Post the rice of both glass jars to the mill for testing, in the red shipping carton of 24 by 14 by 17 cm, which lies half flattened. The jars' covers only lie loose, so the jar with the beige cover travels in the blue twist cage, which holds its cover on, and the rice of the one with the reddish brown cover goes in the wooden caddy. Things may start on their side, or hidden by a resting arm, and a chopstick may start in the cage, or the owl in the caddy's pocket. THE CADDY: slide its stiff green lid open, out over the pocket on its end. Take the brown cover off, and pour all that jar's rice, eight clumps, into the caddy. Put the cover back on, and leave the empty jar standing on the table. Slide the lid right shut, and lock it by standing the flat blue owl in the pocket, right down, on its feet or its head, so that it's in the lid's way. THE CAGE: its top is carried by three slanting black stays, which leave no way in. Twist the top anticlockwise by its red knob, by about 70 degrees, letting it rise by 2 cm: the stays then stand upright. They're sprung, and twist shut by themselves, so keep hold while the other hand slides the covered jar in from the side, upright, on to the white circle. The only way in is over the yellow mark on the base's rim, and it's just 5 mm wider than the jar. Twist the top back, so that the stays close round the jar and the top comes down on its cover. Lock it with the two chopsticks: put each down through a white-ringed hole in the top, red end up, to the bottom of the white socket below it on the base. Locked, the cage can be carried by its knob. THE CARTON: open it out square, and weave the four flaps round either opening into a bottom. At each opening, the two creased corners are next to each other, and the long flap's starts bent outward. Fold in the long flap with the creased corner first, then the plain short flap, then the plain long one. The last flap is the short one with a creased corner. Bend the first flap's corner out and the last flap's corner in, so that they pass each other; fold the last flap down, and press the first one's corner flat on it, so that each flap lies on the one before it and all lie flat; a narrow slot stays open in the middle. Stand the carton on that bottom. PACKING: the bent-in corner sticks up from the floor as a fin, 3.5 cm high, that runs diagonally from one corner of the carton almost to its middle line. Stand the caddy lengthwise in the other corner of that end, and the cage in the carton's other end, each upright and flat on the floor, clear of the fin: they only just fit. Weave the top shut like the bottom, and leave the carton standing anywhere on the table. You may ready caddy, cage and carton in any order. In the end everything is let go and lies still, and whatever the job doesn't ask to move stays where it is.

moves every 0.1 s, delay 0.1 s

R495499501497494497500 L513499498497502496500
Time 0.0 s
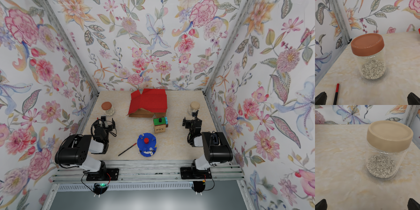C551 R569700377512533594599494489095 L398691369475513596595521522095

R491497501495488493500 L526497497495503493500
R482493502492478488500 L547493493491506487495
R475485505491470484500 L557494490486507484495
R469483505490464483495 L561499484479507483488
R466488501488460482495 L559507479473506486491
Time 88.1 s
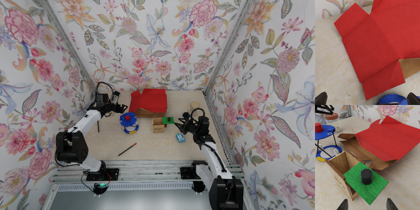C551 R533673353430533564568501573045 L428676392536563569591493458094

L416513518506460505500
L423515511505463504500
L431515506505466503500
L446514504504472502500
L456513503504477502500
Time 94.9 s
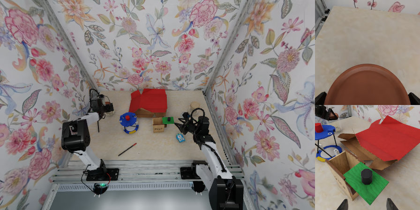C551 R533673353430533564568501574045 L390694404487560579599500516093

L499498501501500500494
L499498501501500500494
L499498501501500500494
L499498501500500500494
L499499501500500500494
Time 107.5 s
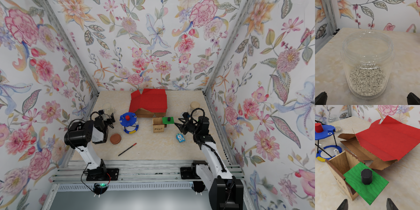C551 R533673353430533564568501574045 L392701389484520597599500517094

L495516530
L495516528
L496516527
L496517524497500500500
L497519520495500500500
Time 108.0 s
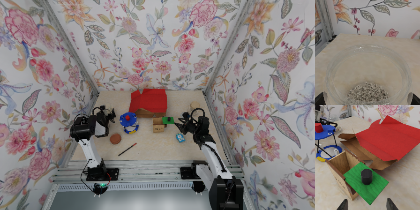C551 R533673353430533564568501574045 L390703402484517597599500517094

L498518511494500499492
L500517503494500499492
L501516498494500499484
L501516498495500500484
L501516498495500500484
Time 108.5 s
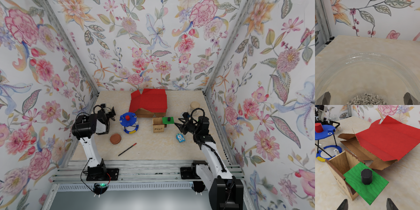C551 R533673353430533564568501574045 L389704407484516597599500516086

L501516498495500500492
L501516498495500500492
L501516498495500500492
L501516498495500500490
L501515497494500499490
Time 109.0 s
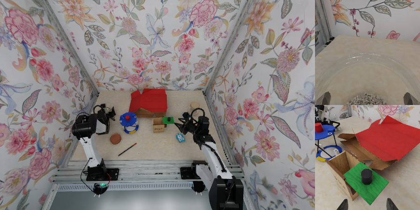C551 R533673353430533564568501574045 L389704407484516597599500516086

L501515497494500499490
L501490500500500500490
L502466504505500501490
L513442508508503501490
L523419513511505502490
L542406519513510502490
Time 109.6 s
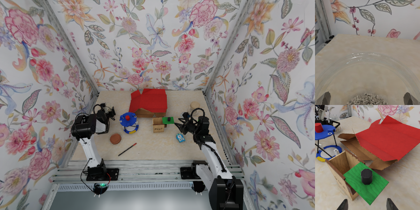C551 R533673353430533564568501574045 L390703407484520597599500516086

L559396525517515502490
L571399520516519502490
L575407512514521501490
L576414500512522501490
L577413492512524501490
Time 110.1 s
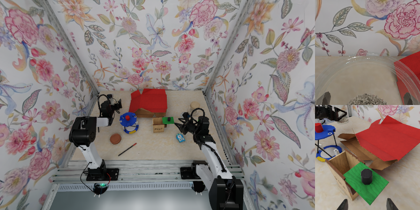C551 R533673353430533564568501574045 L412683415503517598600500497086

L578412481513526501490
L578410473514527500490
L577413464515528499490
L577417457515529499490
L576426451515530499490
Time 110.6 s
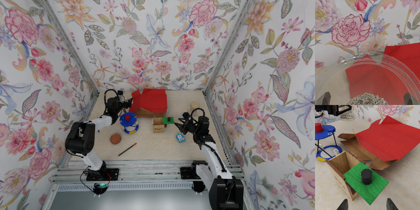C551 R533673353430533564568501574045 L442670407534520592594499466086

L574432445515530500490
L570443441516530504490
L567453437516529509490
L559466439517527516490
L552475442518525522490
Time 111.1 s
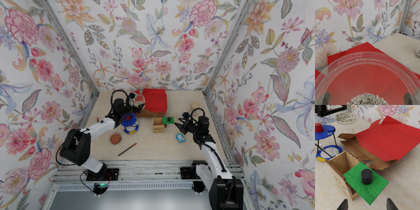C551 R533673353430533564568501574045 L471662389563521574575506434086

L539480452520520529490
L528481462522515533490
L512474481527508538490
L500467496531502540490
L492463505533498543490
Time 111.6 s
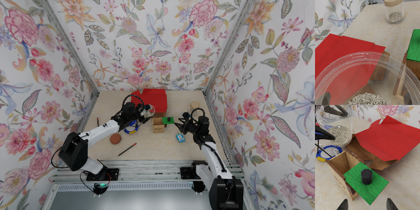C551 R533673353430533564568501574045 L486671372566546560546539420086

L490465507532495545490
L492468506531494547490
L494474506529493548490
L494478505527493545490
L494477505525492541490
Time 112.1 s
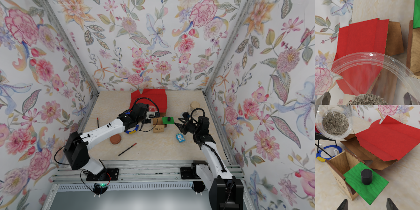C551 R533673353430533564568501574045 L486670372534558574507577436086

L494470504524492534490
L497463504523493529490
L498459504521493524490
L499458503520493520490
L500459502518494518490
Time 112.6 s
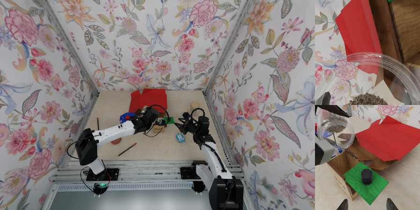C551 R533673353430533564568501574045 L487672371506554584468581450086

L499461500517494516490
L500463499516495516490
L501465498515495516490
L502469497514496516490
L503471496513496517490
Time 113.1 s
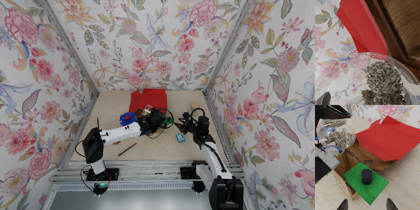C551 R533673353430533564568501574045 L490670370492544589447574459086

L503474496512496517490
L503475496512497516490
L501476497511497512490
L499476497510497509490
L499475499509497503490
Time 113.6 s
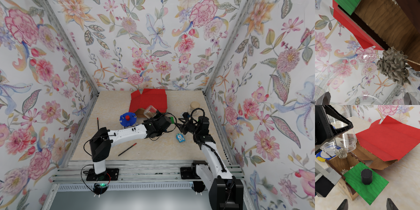C551 R533673353430533564568501574045 L492672368484537592429560463086

L499473500508497499490
L499472500508497497490
L499472500508497496490
L499472500508497495490
L499472500508497495490
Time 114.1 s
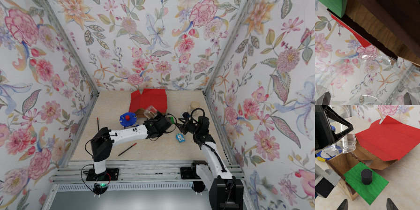C551 R533673353430533564568501574045 L492673368482535592426556464086

L499472500508497495490
L499472500508497495490
L499472500508497495490
L499472500508497495490
L499472500508497495490
L499472500508497494490
L499472500508497494490
L500474500507497494490
L500475499507498494490
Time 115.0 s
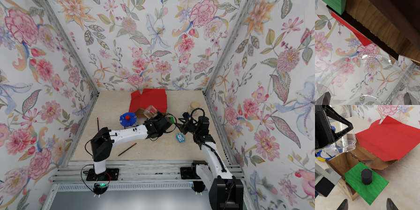C551 R533673353430533564568501574045 L492672368481534592425556464086

L500476499507498494490
L500478499506498495490
L499478499506498495490
L499479499506498495490
L499479499506498495490
L499479499506498495490
L499479499505498496490
L499479498505498496490
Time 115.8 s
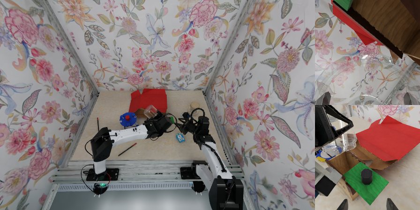C551 R533673353430533564568501574045 L492671368481533593426557465086

L499480499505498496490
L499482499504498496490
L499483499504499496490
L499483499504499496490
L498484499504499496490
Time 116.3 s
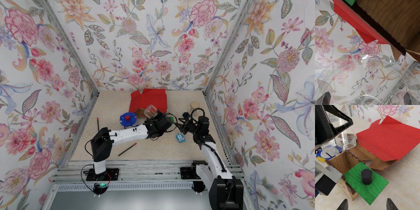C551 R533673353430533564568501574045 L492670368481532593427558465086

L498484499504499496490
L498484499503499496490
L498485498503499496490
L498485498503499497490
L498485498503499496490
L498485498503499497490
L498485498503499496490
L498485498503499496490
L498485498503499497490
L492482500500498485490
L487479502496498473490
L481480505489499457490
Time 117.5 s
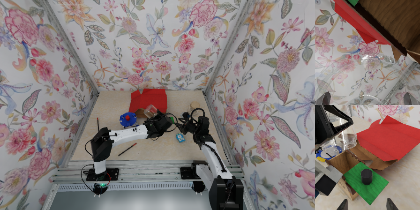C551 R533673353430533564568501574045 L493670368482533593429561465086

L476480507483500445490
L475484507479501438490
L483492503477503436490
L496497498475506435490
L508496495476507433490
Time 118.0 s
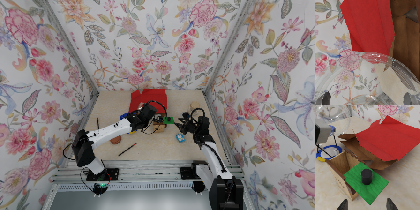C551 R533673353430533564568501574045 L480666372505555583476582448086

L516488495477507430490
L520479494479507428490
L518470500483505428490
L515464505486503430490
L506458517492499435490
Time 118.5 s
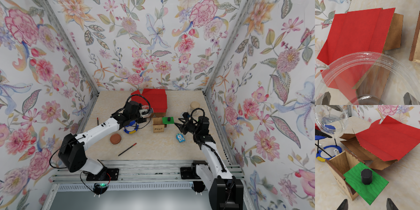C551 R533673353430533564568501574045 L477672374545559567534558426086

L497453525496495439490
L486450536501491446490
L478452543503489451490
L468460548505487459490
L460468548505485466490
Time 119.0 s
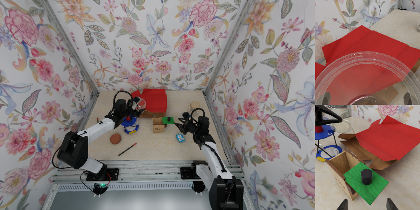C551 R533673353430533564568501574045 L467668388558534574573518434086

L451474546507484476490
L446476545509483484490
L440478545510482490490
L437477545512481493490
L434479542512481495490
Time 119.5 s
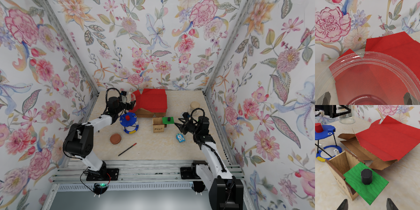C551 R533673353430533564568501574045 L444672406540527587591500458086

L432482538512481497490
L431487534512482498490
L430490531512482498490
L429492527512482499490
L428493524512482499490
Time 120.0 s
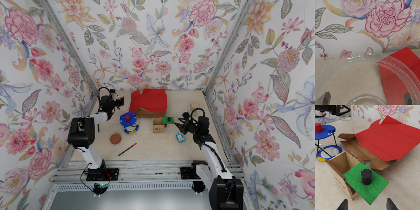C551 R533673353430533564568501574045 L415680419513528595599500486086

L427493521513482500490
L427494518513482500490
L427496514514482500490
L428497511514483501490
L436498508514485501490
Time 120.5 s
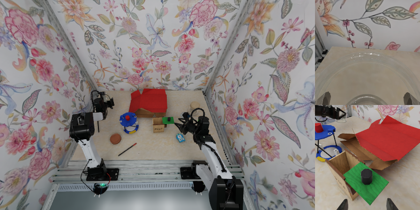C551 R533673353430533564568501574045 L384693424486529595599502514086

L444498507514487501490
L465497507514493502490
L483497508514497502490
L495492508513501502490
L499497506510502501490
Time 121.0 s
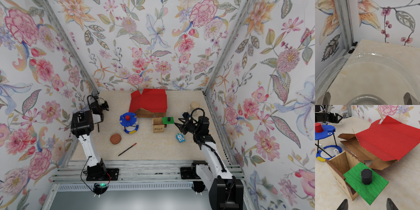C551 R533673353430533564568501574045 L367703424470524592595502530086

L500501504507502500490
L501505503505502500490
L502511501501502499490
L502517498497503498490
L503516498496503498514
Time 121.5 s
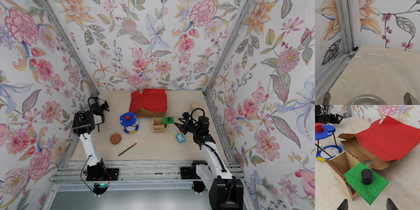C551 R533673353430533564568501574045 L366704425469517594595501531086

L503515498496503498510
L503515498496503498508
L503514498497503498500
L505511490497503498500
L507509483497502498500
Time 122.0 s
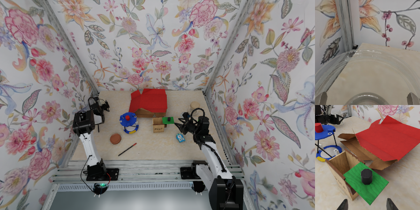C551 R533673353430533564568501574045 L366705425469519593595501531094

L509503476498502498500
L509489474
L510465474505503500500
L511448473508503501500
L511443471509502501500
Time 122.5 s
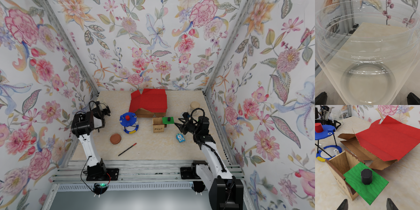C551 R533673353430533564568501574045 L369711414470528591595501531094

L511447470508502501500
L508464480506502501500
L505478489504502500500
L504489496503503500500
L503493497502503499500
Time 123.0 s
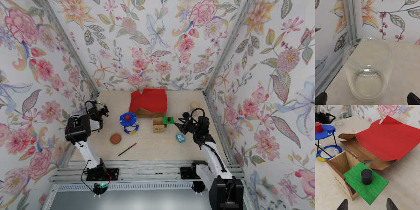C551 R533673353430533564568501574045 L372698407470522593595501531094

L503493497502503499500
L503492497502502500500
L503492497
L503492497502502500500
L503492497502503499500
L503492497502503499500
L503492497502502500500
L502491498
L502491498
L501490498503502500500
L501490498502502500500
L508491487499502499500
L515491476495502498500
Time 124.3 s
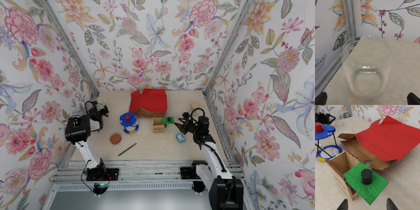C551 R533673353430533564568501574045 L372698406470523593595501530094

L525492459488503497500
L533494449484504496500
L539499442481505495500
L542507438478506495500
L541515436477506495500
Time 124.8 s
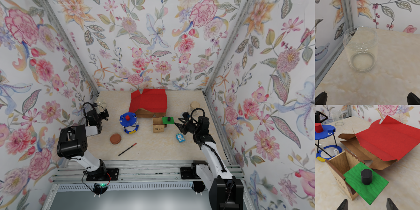C551 R533673353430533564568501574045 L382691389474535590596502527094

L540519433476507495500
L540521432477508496500
L539522430478509496500
L540525429479511497500
L539527428480512497500
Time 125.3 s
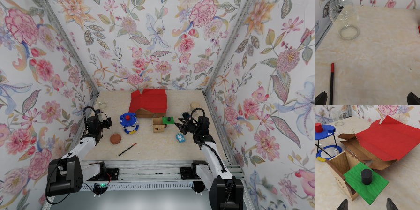C551 R533673353430533564568501574045 L397689366484551585599503517094

L539533429482513497500
L539536429484515498500
L534542437486515498500
L530543445487515498500
L522538457489512498500
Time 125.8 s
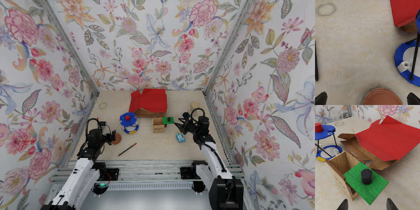C551 R533673353430533564568501574045 L411694343499557582600503500094

L519534465490511498500
L513523477492507498500
L508517486494505499500
L505512491495503499500
L504510494496502499500
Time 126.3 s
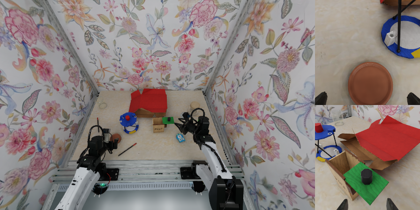C551 R533673353430533564568501574045 L416701334506562578600502491094

L504508495497502499500
L504507495497502499500
L504507495497502499500
L505507495497502499500
L505506496498502499500
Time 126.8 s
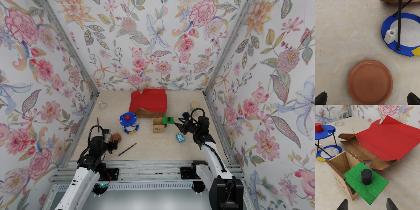C551 R533673353430533564568501574045 L416702333507563577600502490094

L504506496498502498500
L502506496
L502506496
L502506496
L502506496
L502506496
L502506496
L502506497
L502506497
L502506496
L502506497
L502506497
L502506497
L502506497
L502506497
L502505497
